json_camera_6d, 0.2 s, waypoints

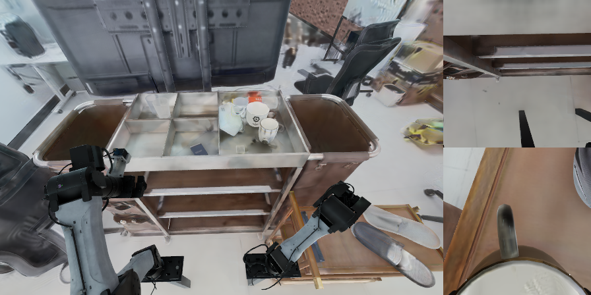R 558 348 881, 54 40 73, 32 71 -63, 80. L -310 134 599, 1 22 98, 100 -1 -1, 93. Camera 958, -2 -66 -75
{"right": {"position": [0.558, 0.348, 0.881], "rotation": [0.776, -0.575, -0.259, 0.318, 0.711, -0.627], "gripper": 0.080}, "left": {"position": [-0.310, 0.134, 0.599], "rotation": [-0.010, -0.976, 0.219, 1.000, -0.012, -0.008], "gripper": 0.093}}

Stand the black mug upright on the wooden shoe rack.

{"right": {"position": [0.555, 0.350, 0.882], "rotation": [0.783, -0.571, -0.248, 0.319, 0.710, -0.628], "gripper": 0.095}, "left": {"position": [-0.310, 0.134, 0.599], "rotation": [-0.011, -0.975, 0.220, 1.000, -0.013, -0.009], "gripper": 0.094}}
